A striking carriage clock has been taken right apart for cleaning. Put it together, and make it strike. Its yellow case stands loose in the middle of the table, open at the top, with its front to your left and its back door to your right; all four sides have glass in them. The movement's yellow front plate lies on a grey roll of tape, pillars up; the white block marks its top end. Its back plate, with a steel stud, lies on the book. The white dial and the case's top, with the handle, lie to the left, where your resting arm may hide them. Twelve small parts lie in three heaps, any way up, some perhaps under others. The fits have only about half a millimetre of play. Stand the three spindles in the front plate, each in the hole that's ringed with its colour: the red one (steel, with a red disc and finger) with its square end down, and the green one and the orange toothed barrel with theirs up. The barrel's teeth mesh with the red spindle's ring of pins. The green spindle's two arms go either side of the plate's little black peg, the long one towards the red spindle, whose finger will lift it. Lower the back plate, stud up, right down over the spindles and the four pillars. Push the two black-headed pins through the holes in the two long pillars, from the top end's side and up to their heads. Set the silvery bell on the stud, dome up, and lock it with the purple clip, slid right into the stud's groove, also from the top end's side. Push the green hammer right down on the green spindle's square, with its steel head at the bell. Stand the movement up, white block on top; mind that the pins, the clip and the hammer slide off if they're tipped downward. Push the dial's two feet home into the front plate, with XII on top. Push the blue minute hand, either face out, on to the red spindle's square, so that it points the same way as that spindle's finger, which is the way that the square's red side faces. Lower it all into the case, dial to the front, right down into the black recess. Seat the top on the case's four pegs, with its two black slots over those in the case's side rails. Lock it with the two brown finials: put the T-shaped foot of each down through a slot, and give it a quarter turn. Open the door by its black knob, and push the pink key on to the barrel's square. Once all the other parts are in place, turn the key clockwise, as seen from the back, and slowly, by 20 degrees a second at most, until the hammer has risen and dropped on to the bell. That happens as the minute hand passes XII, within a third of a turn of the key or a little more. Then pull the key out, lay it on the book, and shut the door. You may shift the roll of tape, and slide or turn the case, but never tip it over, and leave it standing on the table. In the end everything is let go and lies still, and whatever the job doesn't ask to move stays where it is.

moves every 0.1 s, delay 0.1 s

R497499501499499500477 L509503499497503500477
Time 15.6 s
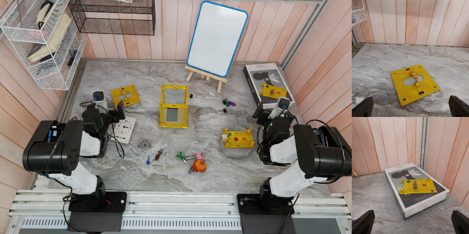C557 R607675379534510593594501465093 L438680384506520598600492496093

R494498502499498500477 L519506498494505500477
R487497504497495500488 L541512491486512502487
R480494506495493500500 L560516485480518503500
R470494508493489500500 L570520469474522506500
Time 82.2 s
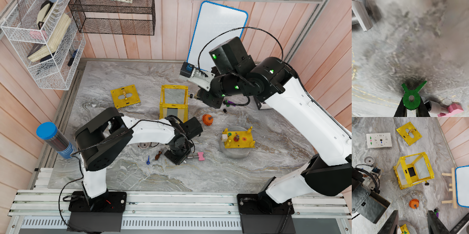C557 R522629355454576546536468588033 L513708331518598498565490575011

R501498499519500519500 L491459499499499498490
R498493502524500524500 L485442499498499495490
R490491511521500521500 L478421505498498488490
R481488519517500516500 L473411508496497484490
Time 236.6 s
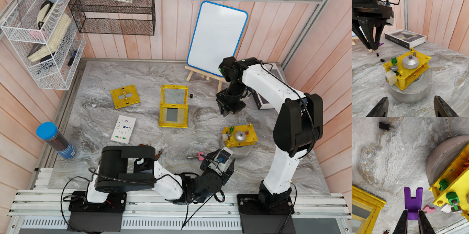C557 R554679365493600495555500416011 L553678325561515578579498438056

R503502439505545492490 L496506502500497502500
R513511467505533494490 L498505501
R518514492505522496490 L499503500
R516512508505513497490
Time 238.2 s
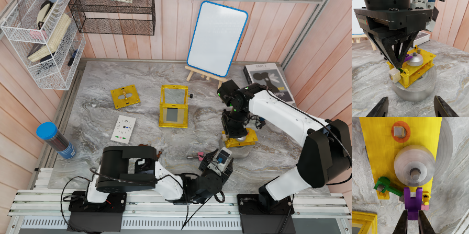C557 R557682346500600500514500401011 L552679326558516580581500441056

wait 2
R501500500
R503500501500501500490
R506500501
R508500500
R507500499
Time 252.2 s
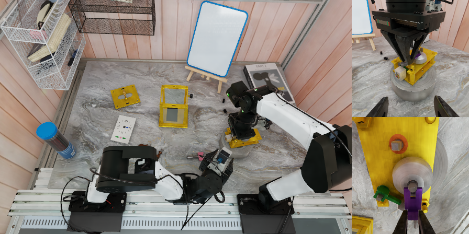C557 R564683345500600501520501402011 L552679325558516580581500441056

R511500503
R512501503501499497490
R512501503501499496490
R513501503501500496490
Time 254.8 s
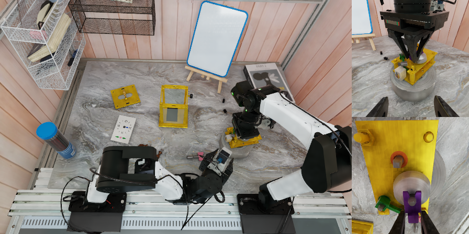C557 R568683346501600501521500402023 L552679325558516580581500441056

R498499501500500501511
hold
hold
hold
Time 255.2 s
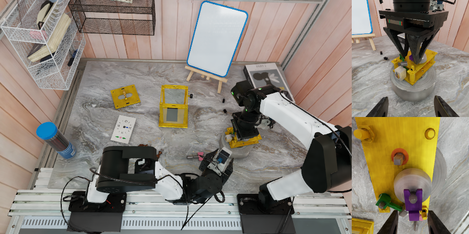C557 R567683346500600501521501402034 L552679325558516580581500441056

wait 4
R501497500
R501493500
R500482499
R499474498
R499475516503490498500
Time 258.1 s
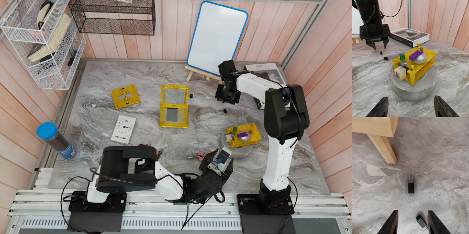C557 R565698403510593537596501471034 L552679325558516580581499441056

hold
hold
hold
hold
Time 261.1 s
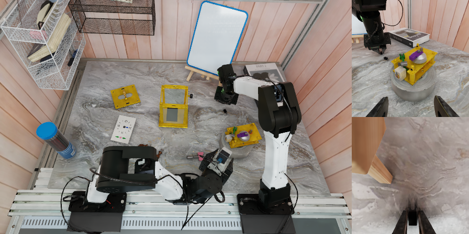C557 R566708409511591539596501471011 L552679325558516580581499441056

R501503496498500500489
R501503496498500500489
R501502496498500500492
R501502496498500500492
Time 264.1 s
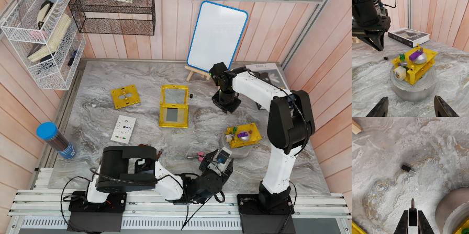C557 R560688378519597517568499427009 L552679325558516580581499441056

R533472436508550488492
R537483461510538490492
R535493489511523492492
R533500503510513495492
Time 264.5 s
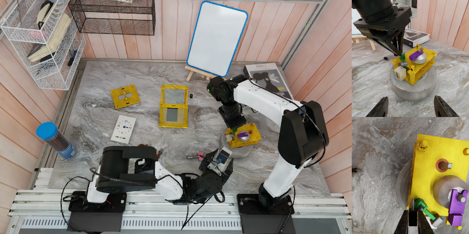C557 R566684358533594505529495405009 L552679325558516580581499441056

R531504506507506495492
R529508505504502495492
R523509504501500495492
R516504508503498496492
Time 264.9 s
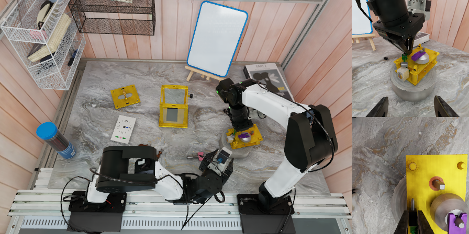C557 R574686357535594505520498402009 L552679325558516580581499441056

R511501510504498496492
R509501509504498496492
R508501508503499497492
R508501508503499497492
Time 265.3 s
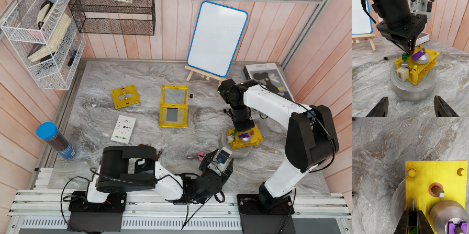C557 R575687357535593506521498402009 L552679325558516580581499441056

R508501508503499497492
R507501508503499497492
R507501508503499497492
R507501508503499497492
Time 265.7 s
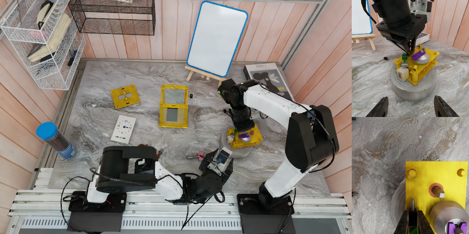C557 R575687357535593506521498402009 L552679325558516580581499441056

R507501508503499497492
R507501508504500497492
R507501508504500497492
R507501508504500497492
R507501508504500497492
R509500508503500497492
R511499508503501497492
R514499509503501497492
R516500509503501497492
R515500509503500496492
R515500508503499496492
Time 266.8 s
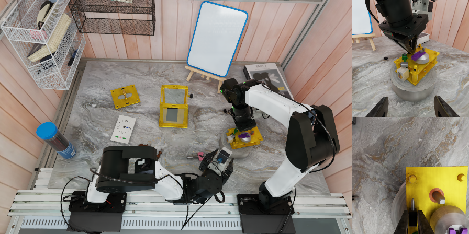C557 R578687358535593505519498402009 L552679325558516580581499441056

R515500508503499496492
R516500507503499496492
R515500507503499496492
R513500506502499496492
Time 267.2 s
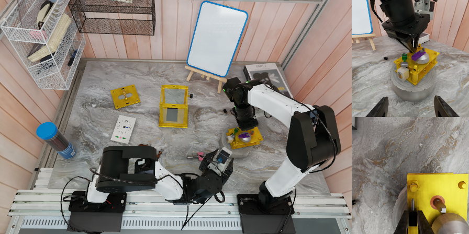C557 R579687359536593506520499402009 L552679325558516580581499441056

R511500506502499496492
R510500505502499496492
R509500505502500496492
R509500505502500496492
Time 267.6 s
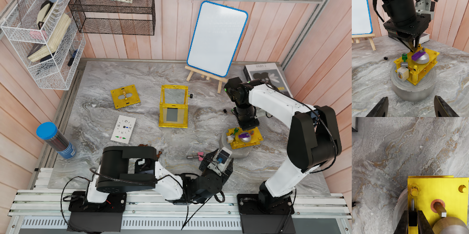C557 R581687359536593507520499402009 L552679325558516580581499441056

R509500505502500496492
R509500505502500496492
R509500505502500496492
R509500505502500496492
R509500505502500496492
R509500505502500496492
R508500505502499496492
R508500505502499496492
R508500504502499496492
R507500504502499496492
R506500504502499496492
R506500504502499497492
R506500504502499497492
R506500503502499496492
R506500504502499496492
R506500504502499497492
R506500504502499497492
R506500504502499497492
R506500504502499497492
R506500504502499497492
R506500504502499497492
R506500504502499497492
R506500504502499497492
R506500504502499497492
R508499503502499497492
R509499503502500497492
R509499503502500497492
R509499503502500496492
R509499503502500496492
R509499503502500497492
R509499503502500497492
R509499502502499497492
R509499503502499497492
R508499503501499496492
R508499502501500496492
R508499503501500496492
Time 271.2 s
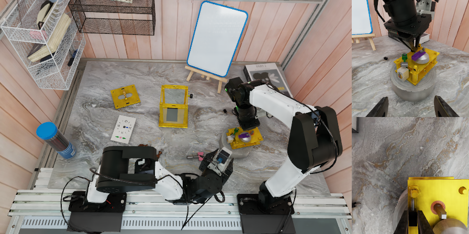C557 R581687359536593507520500402009 L552679325558516580581499441056

R508499503501500496492
R508499503501500496492
R508499503501500496492
R509499502501500496492
R509499502501500496492
R510499502501500496492
R512499502501500496492
R513499502501500496492
R514499503501500496492
R514499503501499496492
R514499503501500496492
R513499502501500496492
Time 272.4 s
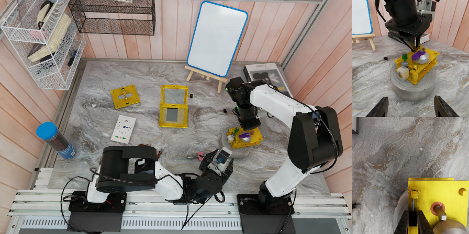C557 R582687359536593507520499402009 L552679325558516580581499441056

R512499502501500496492
R511499502502500496492
R511499502501500496492
R511499502501500496492
R511499502501500496492
R511499502501500496492
R511499502501500496492
R511499502501500496492
R511499502501500496492
R511499502501500496492
R511499502501500496492
R511499502501500496492
R510498502501499496492
R508498501501499496492
R506497501501499496492
R505496501501499496492
R504496501501499496492
R503496500501499496492
R504496501501499496492
R505496501501500496492
R505496501501500496492
R505496501501500496492
R505496501501500496492
R505496501501500497492
R504496501501500497492
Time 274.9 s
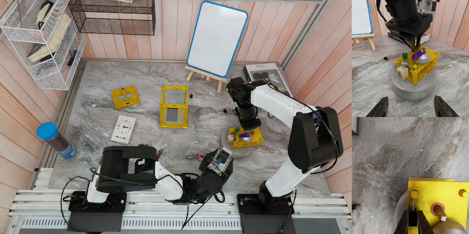C557 R582687359537593507520499402009 L552679325558516580581499441056

R503496501
R501497502
R499497503
R498498503
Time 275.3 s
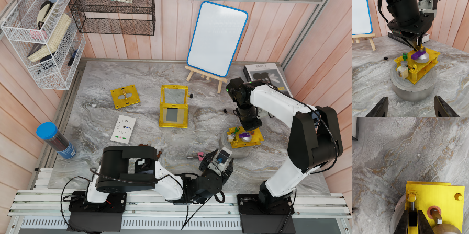C557 R584686359540591506520498402009 L552679325558516580581499441056

R498498503
R498498503
R498498503
R498498503
R498498503
R498498503
R498498503
R500498503
R501498503
R502498503501501502492
R502498502501502502492
R503498503501502503492
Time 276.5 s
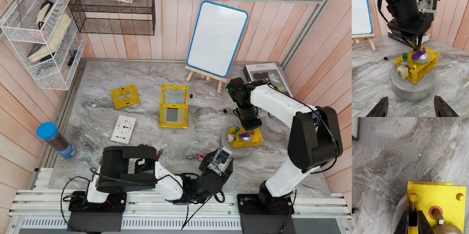C557 R584686359540591507520499402009 L552679325558516580581499441056

R503499503500502503492
R503499503500502504492
R502499503500502504492
R500499503500501504492
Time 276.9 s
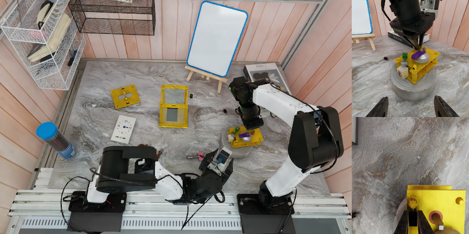C557 R585686360539592506516499401009 L552679325558516580581499441056

R499499502500500503492
R499499502
R499499502
R499499502
R499499502
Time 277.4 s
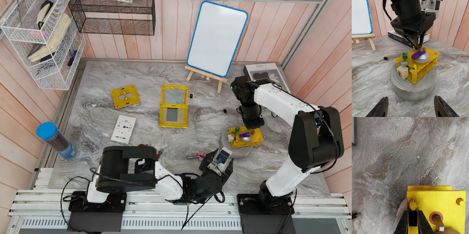C557 R586686360537593505515499401009 L552679325558516580581499441056

R499499502
R499499502
hold
hold
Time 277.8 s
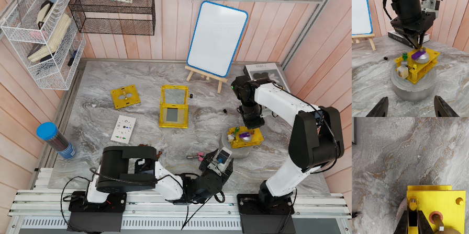C557 R586686360536593505516499401009 L552679325558516580581499441056

hold
hold
R500499501501501500514
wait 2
R501501497499501500489
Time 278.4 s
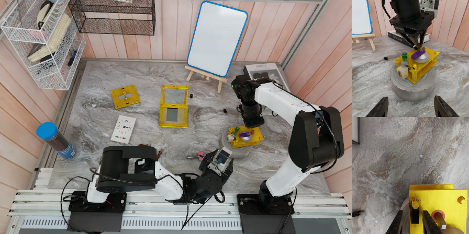C557 R585685361536593507516501401022 L552679325558516580581499441056

R502502496499500499488
R501502496499500499494
R501502498
R501502498
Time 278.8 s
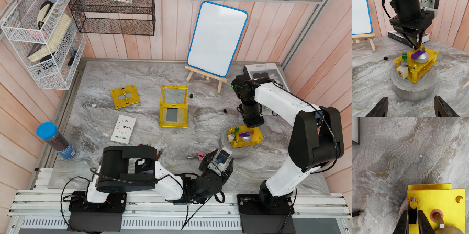C557 R585685361536593506516500401011 L552679325558516580581499441056

R501502498
R501502498499500500516
R501501498500500500516
R501500498500500500508
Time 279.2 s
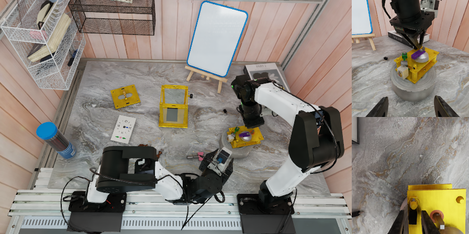C557 R585686361536593506516500401022 L552679325558516580581499441056

R501500498
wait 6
R498497499
R495494499
R492485498
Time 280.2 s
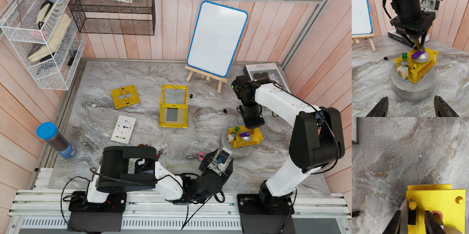C557 R585686360536593506516500401026 L552679325558516580581499441056

R489477499
R487472500
R487472499
R491484501497493501508
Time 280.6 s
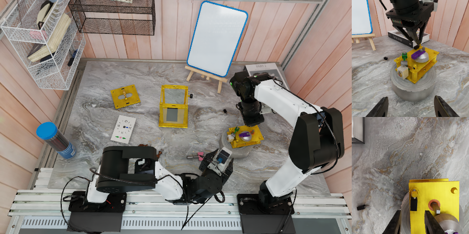C557 R583680361536593507516501401026 L552679325558516580581499441056

R493495505494487503508
R489507518490467507505
R482516531487450511500
R476523543488436514500
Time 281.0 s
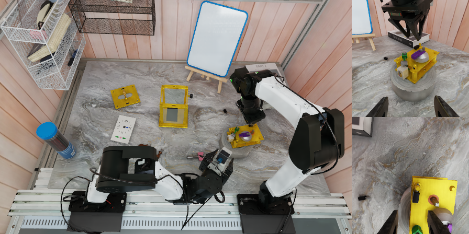C557 R582678362533594508531497405034 L552679325558516580581499441056

R471528549490428514500
R468528551495422513500
R467525554500419513500
R467524556505417511500
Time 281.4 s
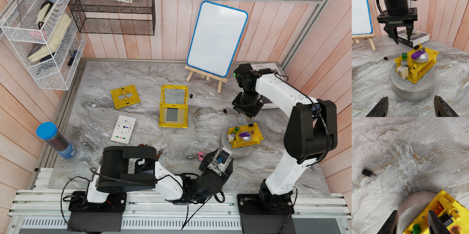C557 R578686373516598511582493443034 L552679325558516580581499441056

R468523557509416509500
R469523549511430507500
R470522541511444506500
R473517530510463505500
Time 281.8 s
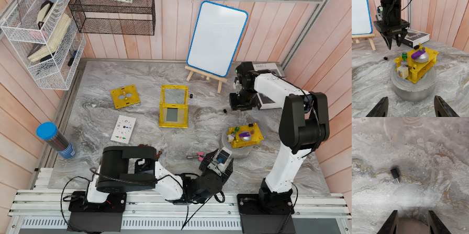C557 R573694386498598519599499516034 L552679325558516580581499441056

R475513522507477505500
R480509515505487505500
R484509510502492505500
R485509507501494505500
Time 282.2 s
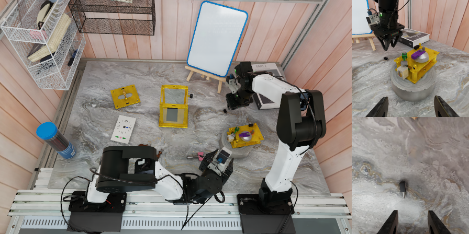C557 R571695390494597524595498531034 L552679325558516580581499441056

R486509506500495505500
R486509505500496504500
R487510505499496504500
R488508504500497504500
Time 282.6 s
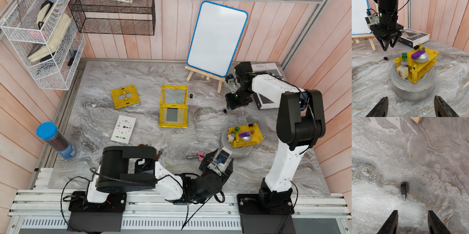C557 R570696391493597524595499533034 L552679325558516580581499441056

R491503504500497503500
R495497504
R497496503
R499497503
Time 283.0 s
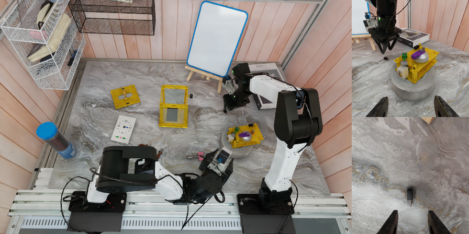C557 R567698392489597523594502535034 L552679325558516580581499441056

hold
hold
hold
R501501498
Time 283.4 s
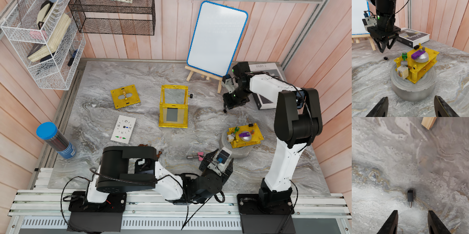C557 R567698392489597523593502536034 L552679325558516580581499441056

R501501498
R501501499
R501501499
R501501499
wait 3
R500503500
R500506500
R499514500501501499500
R497521500
R497526500
R498529500501502498500
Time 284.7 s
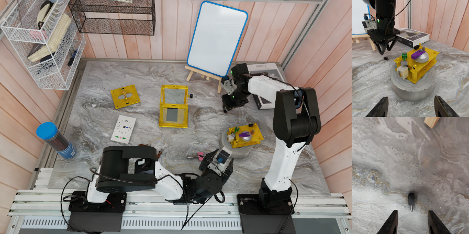C557 R566702392489597524593502537034 L552679325558516580581499441056

R500524502502502499500
R500518503502502499500
R501511503502502500500
R502509503
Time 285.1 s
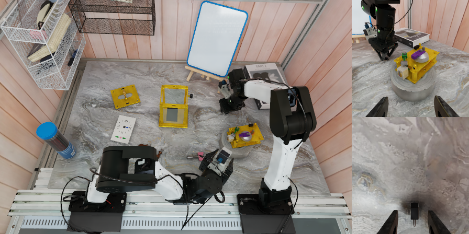C557 R565707393489597524593501537034 L552679325558516580581499441056

R502507500
R502506499
R502506497
R503506497
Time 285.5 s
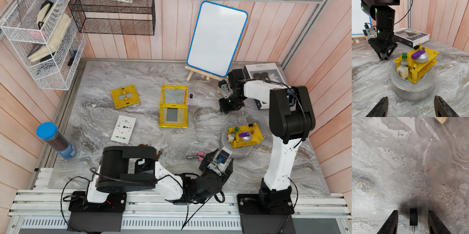C557 R565708394489596525593501537034 L552679325558516580581499441056

R503506497499502499477
R503506496499502499477
R503506496499502499488
R502504497
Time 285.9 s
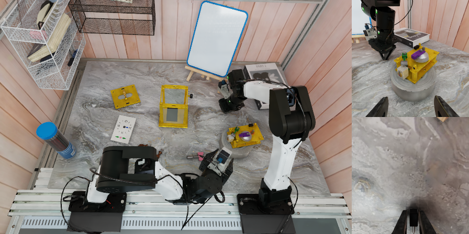C557 R565708394489596525593501536012 L552679325558516580581499441056

R501503498
R501503497
R501503497
R501503497
